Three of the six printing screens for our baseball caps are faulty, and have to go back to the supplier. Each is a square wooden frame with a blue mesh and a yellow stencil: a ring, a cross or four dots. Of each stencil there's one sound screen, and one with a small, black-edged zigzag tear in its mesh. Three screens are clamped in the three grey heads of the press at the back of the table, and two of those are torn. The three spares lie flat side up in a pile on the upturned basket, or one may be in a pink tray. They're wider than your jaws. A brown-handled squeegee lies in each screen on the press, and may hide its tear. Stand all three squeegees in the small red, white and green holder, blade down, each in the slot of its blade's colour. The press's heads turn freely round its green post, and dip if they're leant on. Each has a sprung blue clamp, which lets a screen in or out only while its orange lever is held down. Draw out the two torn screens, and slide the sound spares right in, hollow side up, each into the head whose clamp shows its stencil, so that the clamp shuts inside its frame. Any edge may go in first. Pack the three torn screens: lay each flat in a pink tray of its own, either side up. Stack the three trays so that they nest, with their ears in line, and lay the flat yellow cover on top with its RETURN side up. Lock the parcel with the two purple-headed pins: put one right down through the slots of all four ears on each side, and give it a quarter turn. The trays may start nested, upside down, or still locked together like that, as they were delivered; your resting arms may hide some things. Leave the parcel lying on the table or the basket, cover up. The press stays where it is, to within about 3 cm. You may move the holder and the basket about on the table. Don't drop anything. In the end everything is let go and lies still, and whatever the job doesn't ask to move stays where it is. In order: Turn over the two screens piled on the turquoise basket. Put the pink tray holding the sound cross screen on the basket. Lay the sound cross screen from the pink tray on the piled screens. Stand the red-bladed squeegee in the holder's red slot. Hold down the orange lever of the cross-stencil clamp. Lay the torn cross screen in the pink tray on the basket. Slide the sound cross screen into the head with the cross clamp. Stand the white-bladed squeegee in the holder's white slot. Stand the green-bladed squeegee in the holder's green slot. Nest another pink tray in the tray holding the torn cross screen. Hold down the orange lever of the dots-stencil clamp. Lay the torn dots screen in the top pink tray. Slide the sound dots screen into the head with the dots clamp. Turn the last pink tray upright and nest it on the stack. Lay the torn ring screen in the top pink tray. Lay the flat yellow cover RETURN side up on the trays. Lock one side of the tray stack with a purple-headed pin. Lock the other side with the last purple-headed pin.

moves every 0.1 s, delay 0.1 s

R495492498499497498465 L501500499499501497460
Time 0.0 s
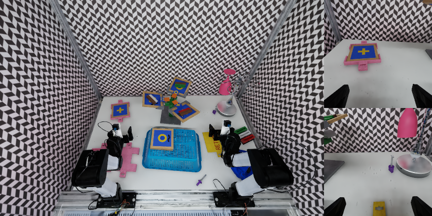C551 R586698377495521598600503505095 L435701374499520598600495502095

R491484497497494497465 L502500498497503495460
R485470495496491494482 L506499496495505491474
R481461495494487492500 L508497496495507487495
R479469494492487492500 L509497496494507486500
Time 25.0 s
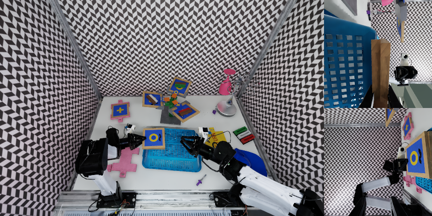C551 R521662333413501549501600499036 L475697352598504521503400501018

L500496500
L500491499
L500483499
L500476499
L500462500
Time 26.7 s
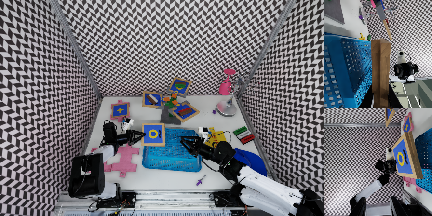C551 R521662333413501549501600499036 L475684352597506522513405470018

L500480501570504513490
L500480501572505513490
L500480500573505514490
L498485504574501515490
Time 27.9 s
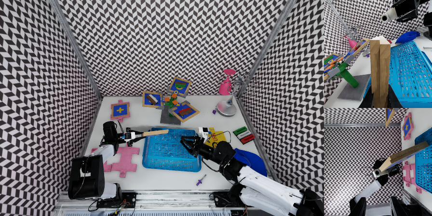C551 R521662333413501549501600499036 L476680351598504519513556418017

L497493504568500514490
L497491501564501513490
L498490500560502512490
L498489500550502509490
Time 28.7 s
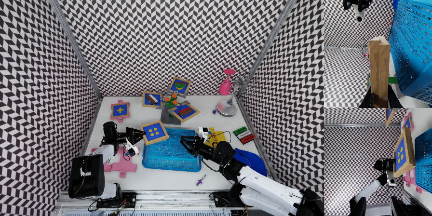C551 R521662333413501549501600499036 L476682352598506521496599491017

L498505500509501500490
L498516500507501500490
L498520499506501499490
L498512499508501500490
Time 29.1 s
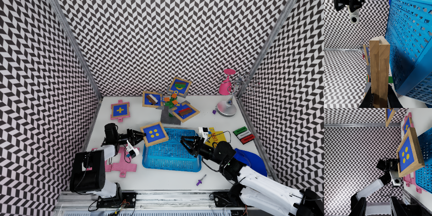C551 R521662333413501549501600499036 L476689352598506521496599491017

L498505499509501500490
L497499500509501500490
L497502500508501499490
L498503499506500499490
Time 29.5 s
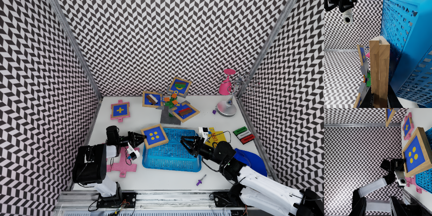C551 R521662333413501549501600499036 L476694352598506521495600493017

L498500499506500499490
L497500499
L497501499
L497501499
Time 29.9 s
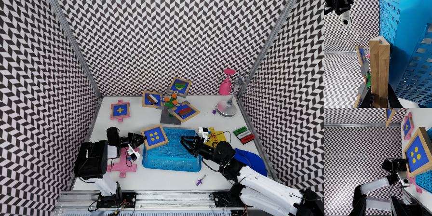C551 R521662333413501549501600499036 L476695352598505521496600499017

L497504499
L497507499
L497506499
L498504498
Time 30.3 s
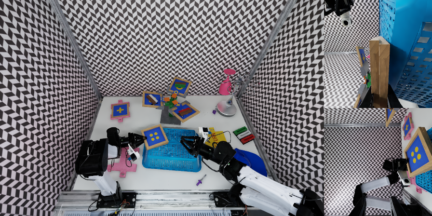C551 R521662333413501549501600499036 L476696352598504519496600499017

L498503498
L498503498
L498503498
L498503498
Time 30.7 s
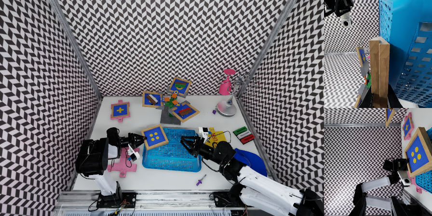C551 R521662333413501549501600499036 L476696352598503519496600500017

L498503498
L498503499
L498503499
L498503499
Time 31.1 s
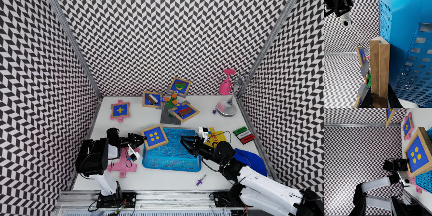C551 R521662333413501549501600499036 L476696352598504520496600500017

L498500497
L498497496
L498496490
L497496485
L497497482
L498498482
L499501487
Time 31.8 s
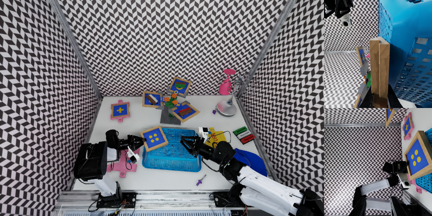C551 R521662333413501549501600499036 L475696348597505523496600499017

L500503490
L500502493
L500502493
L500502493
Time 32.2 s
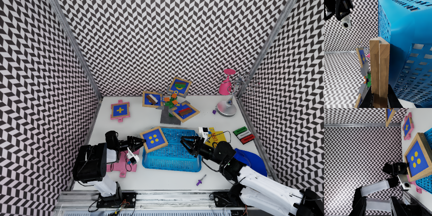C551 R521662333413501549501600499036 L475696348597505523495600499017

L500502493
L500502493499501499521
L500502493499501499521
L500501494499501499518
L499495500
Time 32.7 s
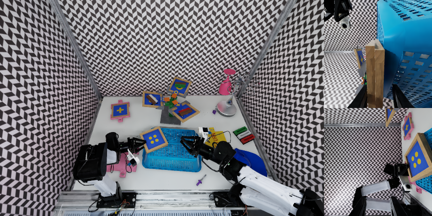C551 R521662333413501549501600499036 L475698346597505523496600496037

L499493501
L499493501
L494493504502499499500
L489494506502497499500
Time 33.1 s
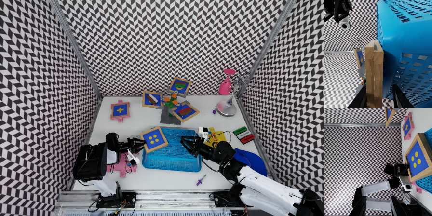C551 R521662333413501549501600499036 L475698346597505523496600497037

L483495509501494500500
L482496509501493500500
L484497508500494500500
L489497506501496500500
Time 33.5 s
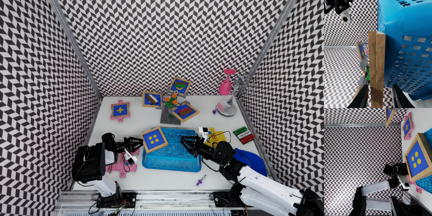C551 R521662333413501549501600499036 L469697348595504530496600497037

L491497505501497500500
L492497504501497500500
L491497505501497500500
L491497505501497500500
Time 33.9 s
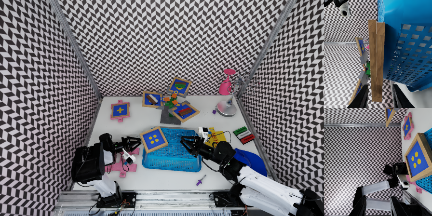C551 R521662333413501549501600499036 L466697350594504534496600497037

L491497505501497500500
L492497504501497500500
L495497503
L498498502
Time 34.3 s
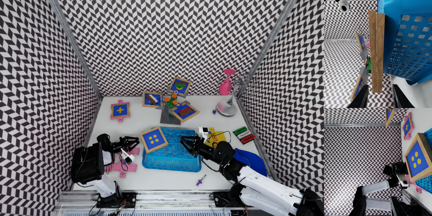C551 R521662333413501549501600499036 L463697351593504538496600498037

L499498501
hold
hold
hold
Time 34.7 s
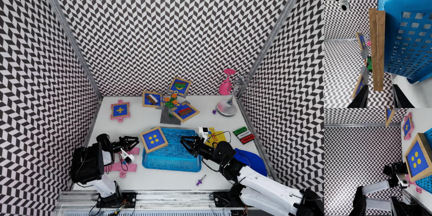C551 R521662333413501549501600499036 L463697351592504538496600499037

L498499502497498498514
L496499502495496497514
L492499503491491495508
L489499504487486493500
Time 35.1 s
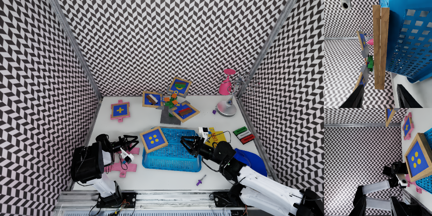C551 R521662333413501549501600499036 L462696351592503540499600495051

L486497508485482492500
L484496511484480492500
L482496513484479492500
L482496512483478491500
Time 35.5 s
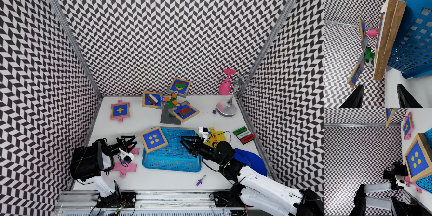C551 R521662333413501549501600499036 L459696352585504552509597479051

L481497512483477491500
L481499513482477491500
L481502514480477490500
L481505513479477490500
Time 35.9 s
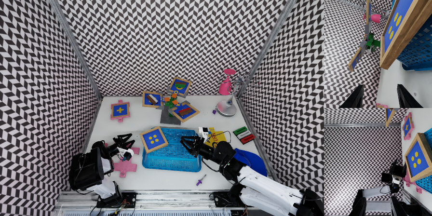C551 R521662333413501549501600499036 L454693355574505567520593470051

L481509513478477489500
L480511513477477489500
L480513514477477489500
L480513514477477489500
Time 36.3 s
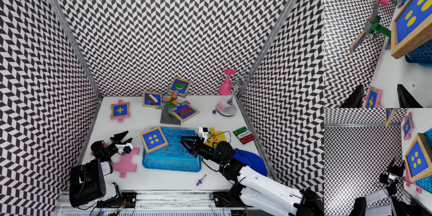C551 R521662333413501549501600499036 L449693358561512579536584460051

L480512516478477489500
L480510518479477490500
L479508519479477491500
L478508519480477491500
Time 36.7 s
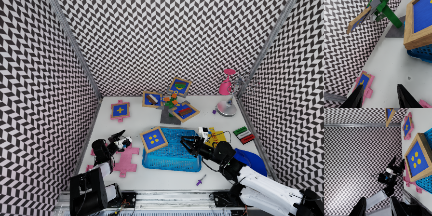C551 R521662333413501549501600499036 L445695362547523585553571453051

L478508519480477491500
L478510519480477491500
L479509520481477492500
L478509520481477492500
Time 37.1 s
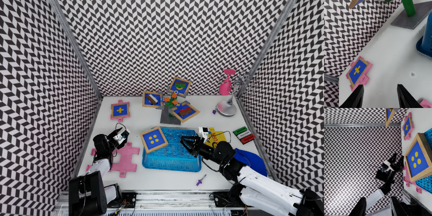C551 R521662333413501549501600499036 L439696367533535588568556452051

L478511521481477492500
L478513521480477492500
L479512521481477493500
L479511521481477493500
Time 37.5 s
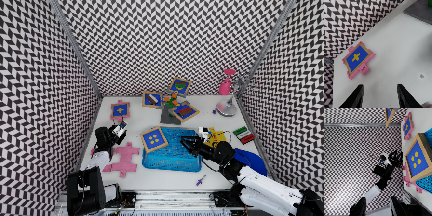C551 R521662333413501549501600499036 L434698374520549585581541458051

L479512521481477493500
L479513522481478493500
L480513522481478493500
L482513521482478493500
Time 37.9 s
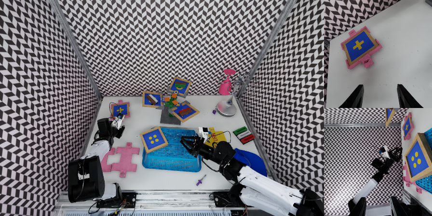C551 R521662333413501549501600499036 L429701382509562578591526469051

L483513521482478494500
L483514521481479494500
L482514521481479494500
L483514521481479494500
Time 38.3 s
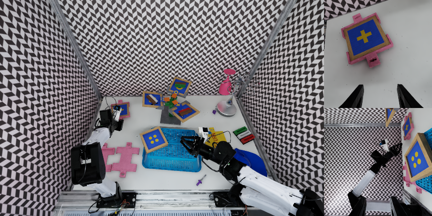C551 R521662333413501549501600499036 L424704391501574567598513484051

L482515519480479494500
L482516517481479494500
L487514508484484496500
L490514504485486497500
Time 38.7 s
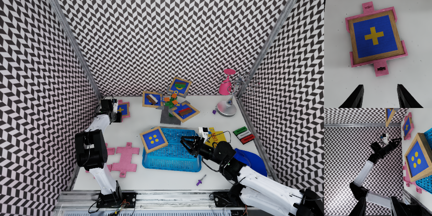C551 R521662333413501549501600499036 L420707400497584555600503501051

L491513504486488497500
L491512508488489498500
L492511505490491499500
L495512500491493501500
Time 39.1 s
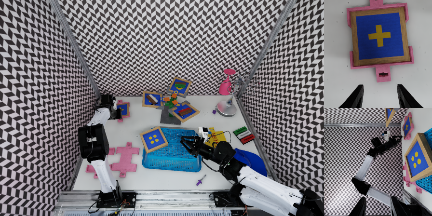C551 R521662333413501549501600499036 L418709403497589546599498510051

L497511499493495502500
L499511500494496502500
L501511502495497503500
L502510503496498503500
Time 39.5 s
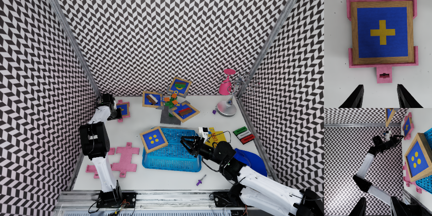C551 R521662333413501549501600499036 L418712403497591541599497515051

L502509504497498503500
L502506503498499503500
L500504503498499504500
L499502502498500504500
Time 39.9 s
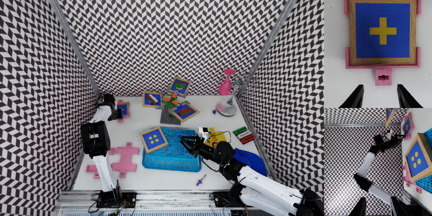C551 R521662333413501549501600499036 L419713403497592539598496517051

L499502502499500504500
L499503502499501504500
L499504501498501504500
L499503501499501504500
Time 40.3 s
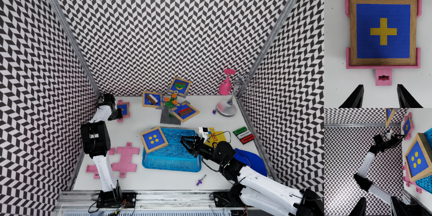C551 R521662333413501549501600499036 L419713403496592539598497518051

L499502501499501503500
hold
hold
hold
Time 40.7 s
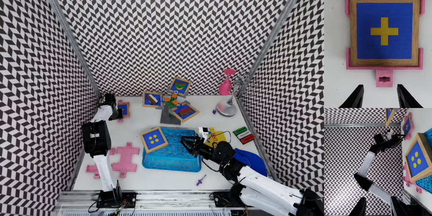C551 R521662333413501549501600499036 L418714403494592538598499518051

hold
hold
L503508501
L506514503501500500500
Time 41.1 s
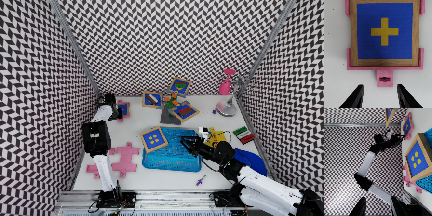C551 R521662333413501549501600499036 L418714403493592538599500517051

L506515503
L505517502
L503517500
L501517500
